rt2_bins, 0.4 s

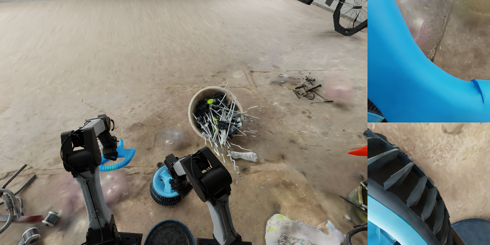R 242 -34 117, -5 -3 -100, -64 -76 6, 42. L 402 348 182, -1 0 -100, 93 36 -1, 67. Camera -81 -60 1009, 67 4 -75, 6 -100 0

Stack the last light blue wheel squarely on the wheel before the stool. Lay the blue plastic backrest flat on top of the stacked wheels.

0 128 129 116 129 128 129 255 128 128 130 129 128 128 187
